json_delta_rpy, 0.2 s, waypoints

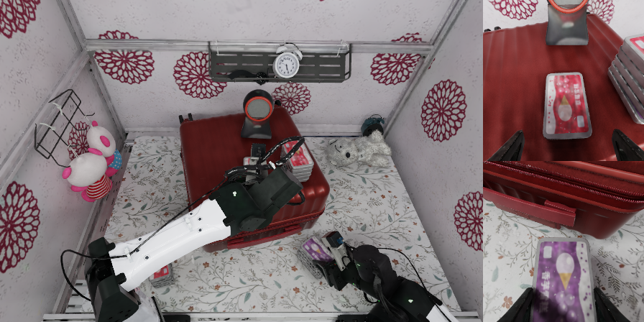R 169 -172 96, 63 47 -62, 60 -80 0, 60. L 295 30 301, 84 -3 -54, -4 -100 -1, 86. Camera -121 77 879, 64 -2 -77, -1 -100 1

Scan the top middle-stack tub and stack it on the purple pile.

{"right": {"position": {"x": 0.1, "y": 0.1, "z": 0.2}, "grip": 0.56}, "left": {"position": {"x": -0.2, "y": -0.2, "z": 0.0}, "grip": 0.95}}
